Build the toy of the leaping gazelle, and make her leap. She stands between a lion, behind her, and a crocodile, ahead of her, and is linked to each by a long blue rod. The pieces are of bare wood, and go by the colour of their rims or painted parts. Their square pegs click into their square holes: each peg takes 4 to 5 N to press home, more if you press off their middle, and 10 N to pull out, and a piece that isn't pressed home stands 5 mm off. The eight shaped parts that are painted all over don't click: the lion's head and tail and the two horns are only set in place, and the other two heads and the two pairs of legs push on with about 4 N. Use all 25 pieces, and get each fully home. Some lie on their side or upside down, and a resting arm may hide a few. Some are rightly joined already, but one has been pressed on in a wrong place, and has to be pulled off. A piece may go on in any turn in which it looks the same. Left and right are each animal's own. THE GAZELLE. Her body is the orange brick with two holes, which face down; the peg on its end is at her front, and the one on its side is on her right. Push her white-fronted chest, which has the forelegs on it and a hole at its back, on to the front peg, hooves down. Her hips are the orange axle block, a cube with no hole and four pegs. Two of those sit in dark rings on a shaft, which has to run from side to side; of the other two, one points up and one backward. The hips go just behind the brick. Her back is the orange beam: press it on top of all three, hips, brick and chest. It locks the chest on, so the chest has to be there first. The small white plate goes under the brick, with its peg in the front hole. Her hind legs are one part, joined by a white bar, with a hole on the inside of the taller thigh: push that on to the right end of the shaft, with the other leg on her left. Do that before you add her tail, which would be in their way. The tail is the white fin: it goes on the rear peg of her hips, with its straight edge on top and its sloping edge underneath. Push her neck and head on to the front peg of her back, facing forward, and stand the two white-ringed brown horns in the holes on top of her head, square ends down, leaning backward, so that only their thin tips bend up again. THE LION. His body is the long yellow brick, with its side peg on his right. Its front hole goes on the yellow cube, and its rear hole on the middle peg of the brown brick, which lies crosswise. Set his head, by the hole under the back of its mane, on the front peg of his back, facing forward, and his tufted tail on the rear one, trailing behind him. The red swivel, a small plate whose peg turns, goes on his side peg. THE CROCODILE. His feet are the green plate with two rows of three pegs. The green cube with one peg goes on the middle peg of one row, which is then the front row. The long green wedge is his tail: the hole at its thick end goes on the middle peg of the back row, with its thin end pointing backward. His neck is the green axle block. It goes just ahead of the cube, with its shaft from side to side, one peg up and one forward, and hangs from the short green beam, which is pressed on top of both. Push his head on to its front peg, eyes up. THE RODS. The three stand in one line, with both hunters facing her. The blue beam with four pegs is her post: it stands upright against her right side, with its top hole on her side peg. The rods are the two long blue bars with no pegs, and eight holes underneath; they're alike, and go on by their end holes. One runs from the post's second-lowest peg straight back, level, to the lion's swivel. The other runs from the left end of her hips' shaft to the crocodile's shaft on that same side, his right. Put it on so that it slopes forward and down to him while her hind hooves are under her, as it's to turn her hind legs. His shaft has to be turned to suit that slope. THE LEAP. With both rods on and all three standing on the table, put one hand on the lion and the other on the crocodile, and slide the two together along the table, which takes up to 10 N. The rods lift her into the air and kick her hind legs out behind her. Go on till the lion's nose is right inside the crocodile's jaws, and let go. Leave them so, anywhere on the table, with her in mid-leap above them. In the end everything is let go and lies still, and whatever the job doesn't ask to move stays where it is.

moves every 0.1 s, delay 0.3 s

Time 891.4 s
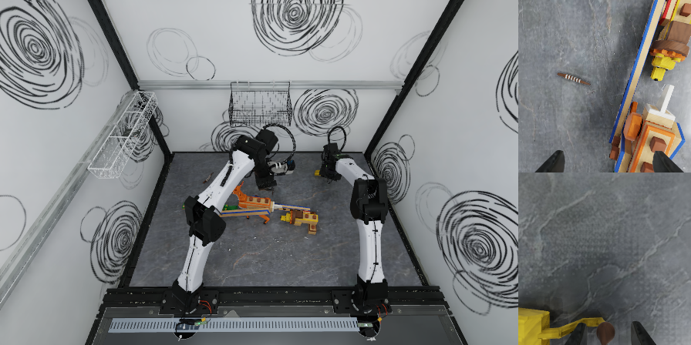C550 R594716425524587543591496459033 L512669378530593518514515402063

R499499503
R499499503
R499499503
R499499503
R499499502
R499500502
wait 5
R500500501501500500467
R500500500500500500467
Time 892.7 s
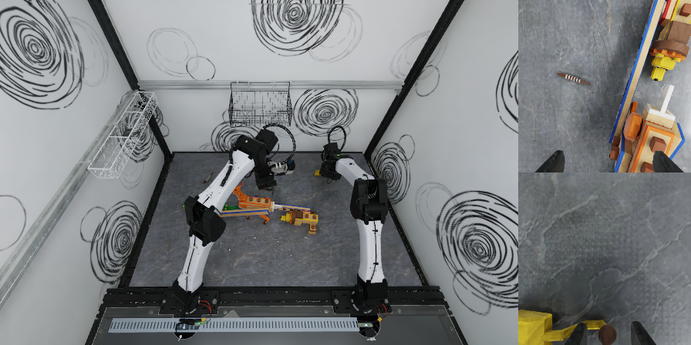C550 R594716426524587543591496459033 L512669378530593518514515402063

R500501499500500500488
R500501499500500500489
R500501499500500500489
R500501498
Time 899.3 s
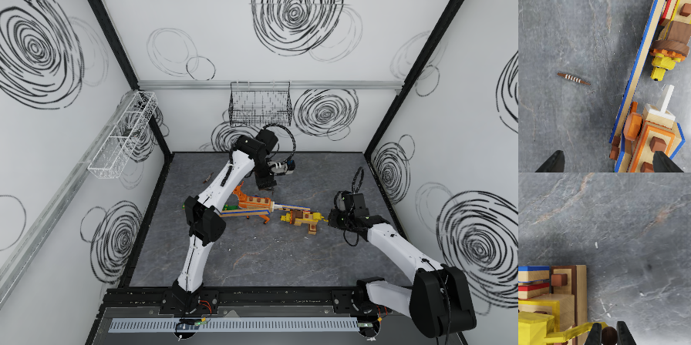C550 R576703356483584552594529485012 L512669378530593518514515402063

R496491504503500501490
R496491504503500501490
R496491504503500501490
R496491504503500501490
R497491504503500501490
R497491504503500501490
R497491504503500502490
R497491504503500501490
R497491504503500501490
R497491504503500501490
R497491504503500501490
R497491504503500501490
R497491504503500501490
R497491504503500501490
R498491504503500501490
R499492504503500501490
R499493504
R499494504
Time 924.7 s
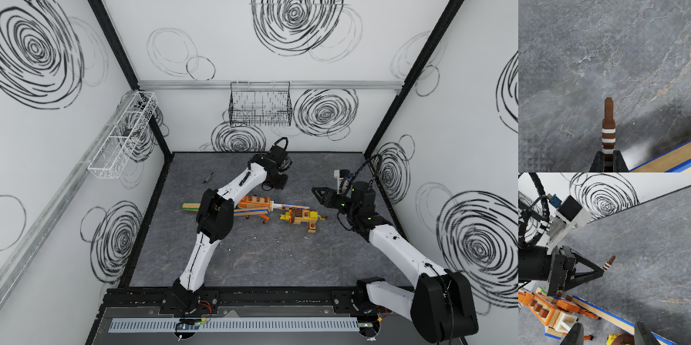C550 R555669371438530573571561535038 L525692392534589530584485448008

R480457447537469510500 L516424442513542474494
R485468438537469505500 L511433436515543472494
R488476433537470502500 L510439434517544469494
R493489438531475499500 L504446431519542468494
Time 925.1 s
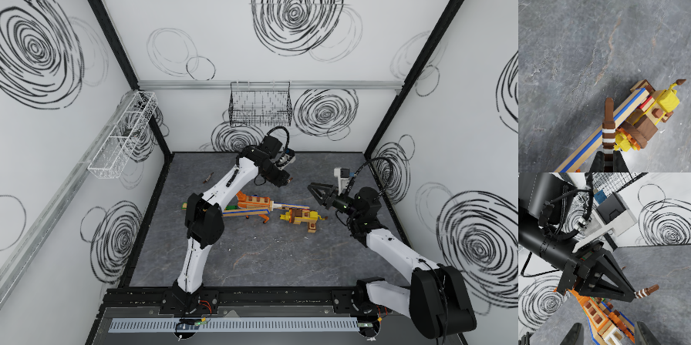C550 R546655364418497558548553570038 L528672379557580516558474423008

R496499445525480497500 L501447431520541466494
R500505467513489498500 L496454438518533470493
R501508485504496499500 L493460446516526474494
R502508496 L495470463512517482493
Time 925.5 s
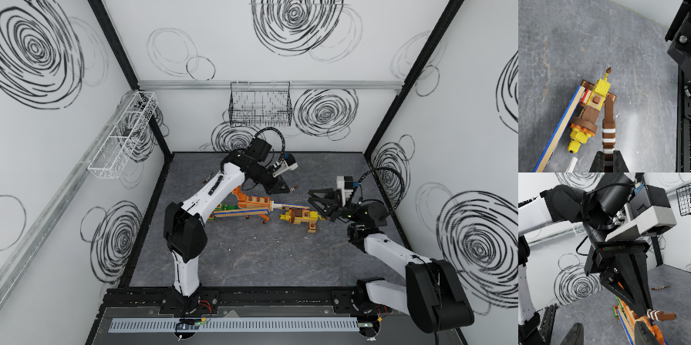C550 R542648345405481526521523595038 L527659358580560494514472405008

R502510500497500499500 L498476478508511487494
R502510501496501499500 L501481488506507491494
R502510501496501499500 L501485491504505493494
R501510501496501500500 L500486491504504494494
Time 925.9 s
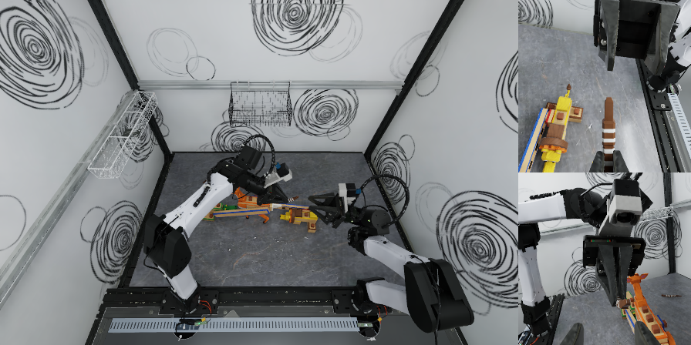C550 R541647341404480520517516597038 L525652347587547483492480402008

R501510501496501500500 L500487491503504494494
R501510501496501500500 L500487492503504494494
R501510501495501500500 L500488491503504495494
R502510502495501500500 L499488491503503495494
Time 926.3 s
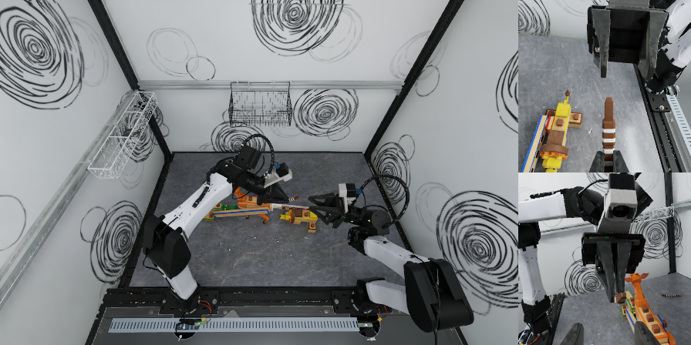C550 R542647341404480520517515597038 L525652347587546483491481402008

R501508502496501500500 L499488492503503495494
R501507502496501500500 L499488492503503495494
R501506501497501500500 L499488491502503495494
R501506501497501500500 L499488491502503495494
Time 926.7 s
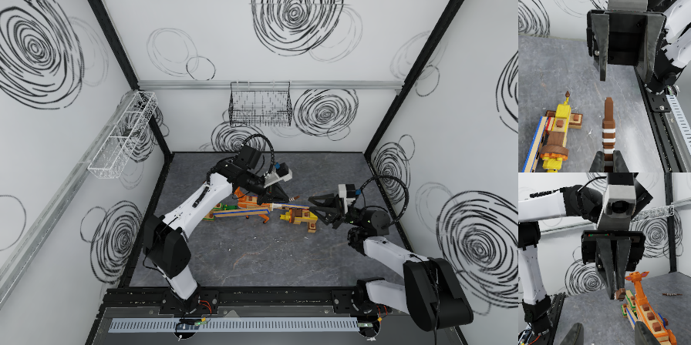C550 R542648341404480520517517597038 L525652347587545483490482402008

R501506501497501500500 L499488491502503495494
R501506501497501500500 L499488491502503495494
R501506501497501500500 L499488491502503495494
R501504502 L499489492502503496494
R501502502 L499490494502502497494
R501501502 L500494497502501498494
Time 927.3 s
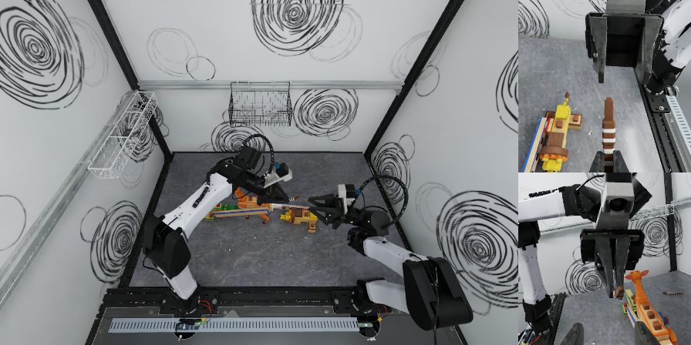C550 R542649341404480520517517597038 L525651346588545482490482402008

R501501502 L500497499
R501501502
R501501502
R501501502
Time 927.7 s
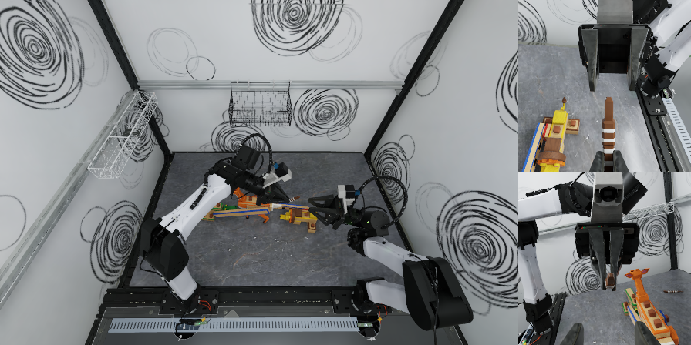C550 R542650341404481520517518597038 L525649345589542481488483402008

R501501502
hold
hold
hold
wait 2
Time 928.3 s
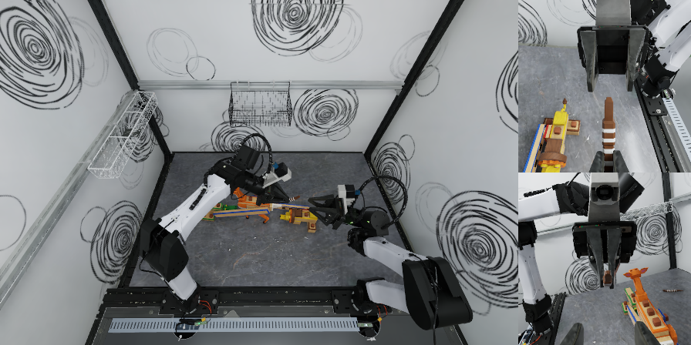C550 R542650342404481521517519597038 L525649345589542482487484402008

R500502517489506501500 L501518499503498505494
R501503534479512503500 L502535499507495511494
R502503546473517503500 L500555494509494517494
R502499550473519503500 L500565492510495521494
R502495541478517502500 L496570490511496523494
R501494532482514501500 L492570490512496524494
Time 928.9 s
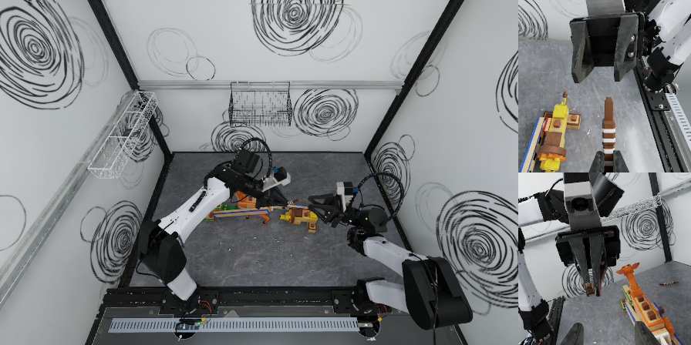C550 R543652349407483532524535590038 L524657343586548484490485402008

R499491516491508501500 L487569489513496524494
R498488505499503501500 L485566489514497523494
R497488499 L491562496514498520494
R497486497504499501500 L498560503514498518494
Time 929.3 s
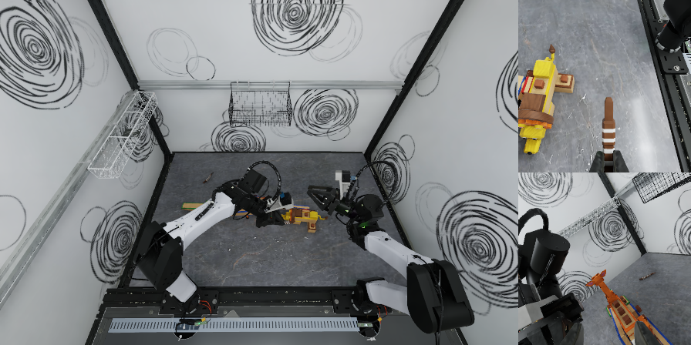C550 R544652359413489548536552578038 L522677336575565487493489401008

R496486497504498501500 L510559511512499515494
R496486496504498501500 L518562515509499513494
R496486496505498500500 L516558514506499511494
R496486496505498500500 L511551509504499508494
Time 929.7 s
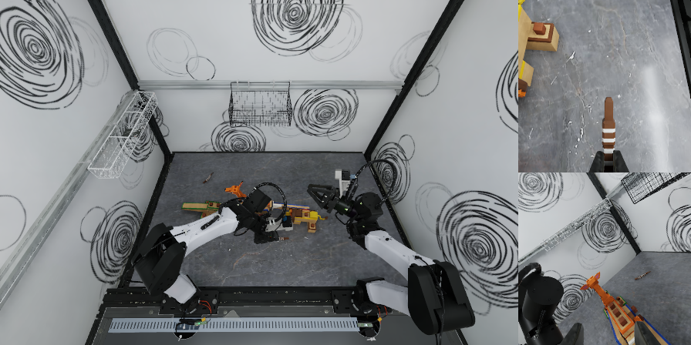C550 R545652360414490550538555575038 L520698331561579495493499400008

R496486496505498500500 L504538505503499506494
R496485496505498501500 L501531502501499505494
R496485496505498501500 L499522501501499505493
R496485496505498501500 L499517501501499504493
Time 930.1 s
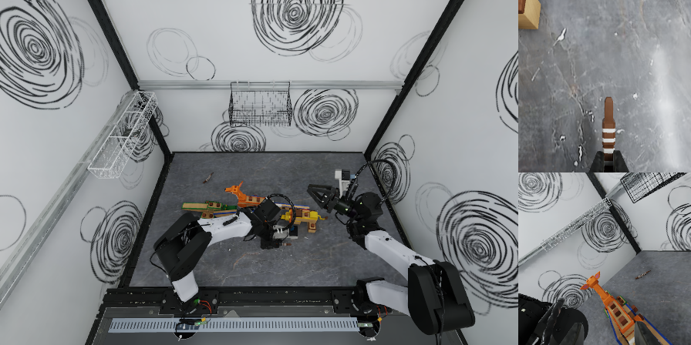C550 R545653360414490550538555574038 L523712332554584496491501400008

R496485496506498500500 L499513500501499504494
R496485496506498500500 L499513500500499504493
R496485496506498500500 L498512499500499505493
R496485496505498501500 L498512499500499505494
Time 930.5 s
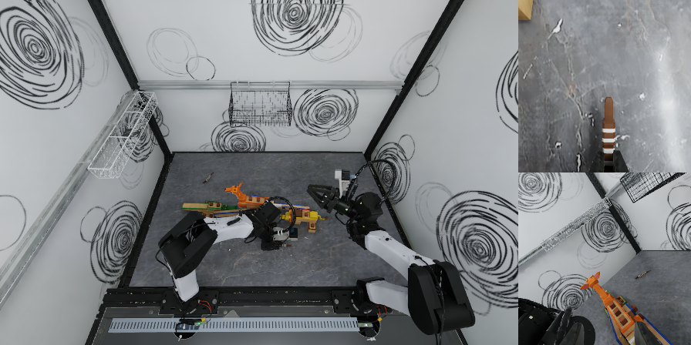C550 R545653360414490550538555574038 L524715333554584497492502400008

R496485496506498501500 L498513499500499505493
R497486496505499500500 L498513499500499505493
R497487496505499500500 L498513499500499505493
R497487496505499500500 L498513499499499505494
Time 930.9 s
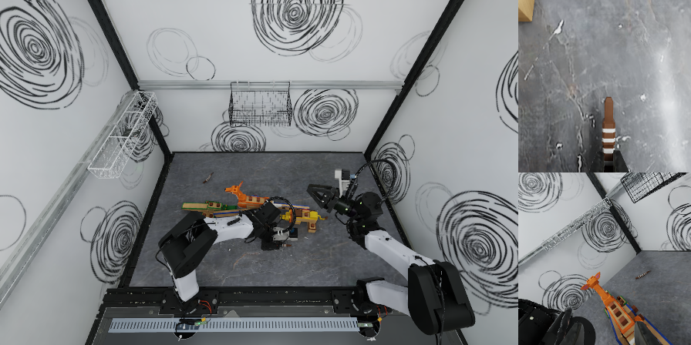C550 R544652360414490550537555575038 L524715333554584497492502400008

R497488497505499500500 L498513499499499505494
R498489498504499500500 L498511499499499504493
R498489498504499500500 L498508500500499504494
R498489498505499500500 L498507500500499503494
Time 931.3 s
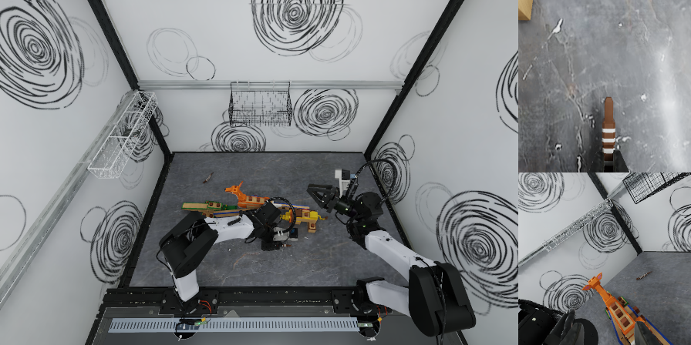C550 R544652360414490550537555575038 L524716332554584497491502400008

R498489497505499500500 L498507500500499503494
R498490497505499500500 L499507499500499503494
R498490497505499500500 L499507499500499503493
R498490497505499500500 L498507499500499503494
R498490497505499500500 L498507500500499503494
R498490497505499500500 L498507500500499503494
R498490498504499500500 L498507500500499503494
R498491498504499501500 L498507499499499503493
R499494498 L498507500499499503493
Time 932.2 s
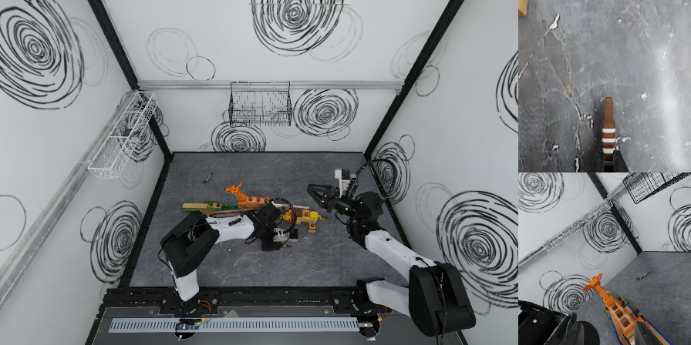C550 R544651360414490550537554575038 L524717332553585497491502400008

R499497498 L498506499499499503493
L499506499
L499505499
L499505499
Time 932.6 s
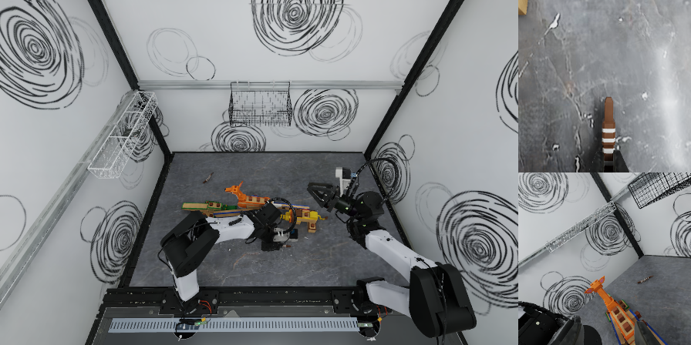C550 R544649360414488549537552577038 L523717333553585497492502400008

L499505499499499502534
L499505499499499502534
L499505499499499502524
L499505499
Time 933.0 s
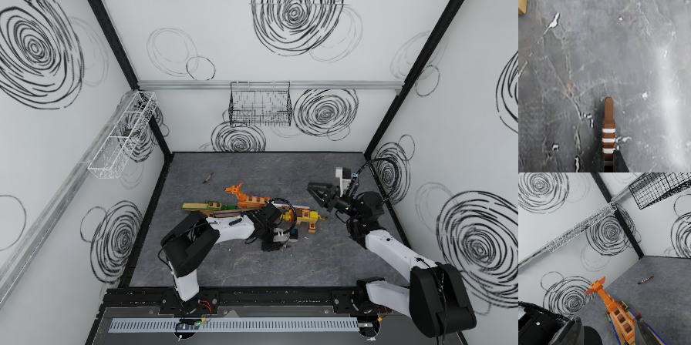C550 R544649360414488549537552577038 L523717332553585497492502400016

L499505499
L499505499
R496507508494502493500 L493495499
R493513516489505487500 L487485498500500499500
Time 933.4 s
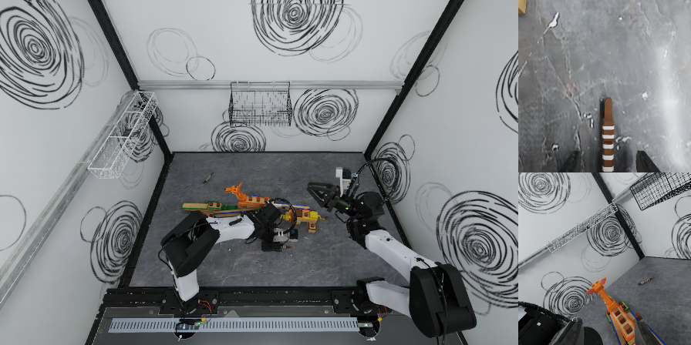C550 R544649360414487549536551578038 L523718332552585497492502400040

R487512517490506480500 L479477496
R485514515492506474500 L474470494
R482534507493503466500 L464471488501502498500
R481554500494501459500 L456477479500503498500
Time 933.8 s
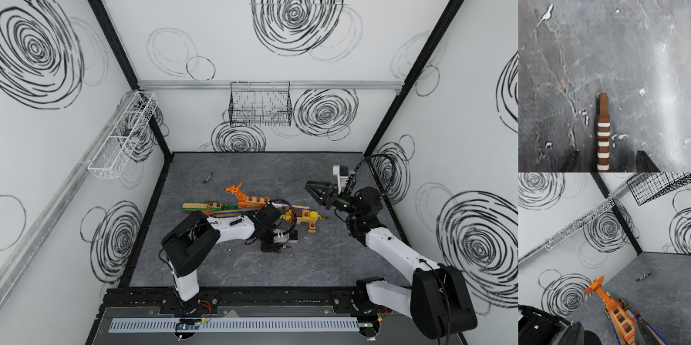C550 R541647362414495550541552575038 L521717331551586497492501400040

R482574489493495453500 L448488467498503499500
R486586482493491450500 L446493461498503499500
R495583472494486449500 L453498463499503499500
R502576464496482450500 L460500467499502499500
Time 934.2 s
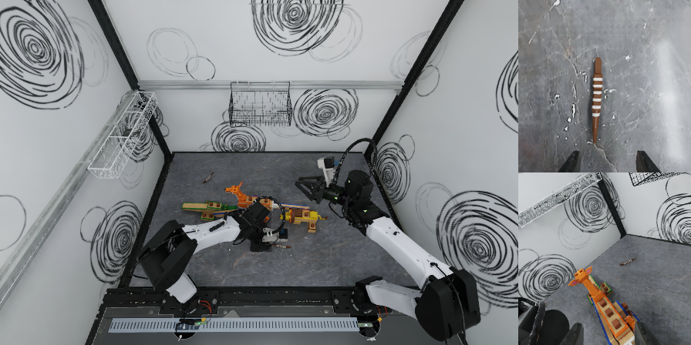C550 R533649363415517550552540575038 L511710329552585500493504400040

R509565458498478452500 L477499480
R514558455498474454500 L489498489499501498500
R518553457499472457500 L497497496
R520550459500471460500 L498497497
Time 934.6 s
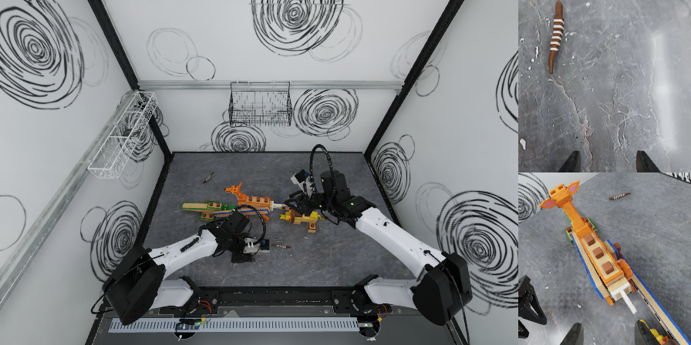C550 R527671354428560534554516583038 L494710319552585500493504400040

R521555462500472465500 L499496498
R522559465499472468500 L500495498
R519560471498477474500 L500495497
R518561473496481478500 L500495497
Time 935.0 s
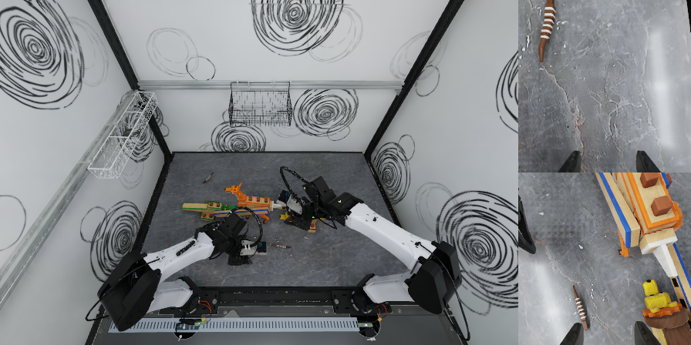C550 R528684342448583518531499595038 L494711318552586499493503400040

R515552477494488484500 L500495497
R511540483494493489500 L500495498
R507525490496497493500 L500495497
R506516493497498496500 L499496498
